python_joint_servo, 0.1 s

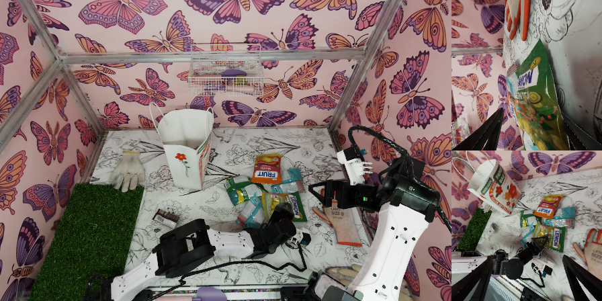R joints -34 66 83 -90 -49 -35, 223 -303 315, 59 52 -62, 30 -85 -42, 94. L joints -74 141 94 17 -37 72, 276 -253 40, 77 -49 -41, -34 23 -91, 69. Camera -112 -30 898, 63 -1 -78, -2 -100 0
right.servo_j([-0.588, 1.151, 1.452, -1.565, -0.856, -0.603])
right.gripper.move(0.094)
left.servo_j([-1.290, 2.453, 1.634, 0.298, -0.638, 1.259])
left.gripper.move(0.069)

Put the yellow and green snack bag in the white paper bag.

pass
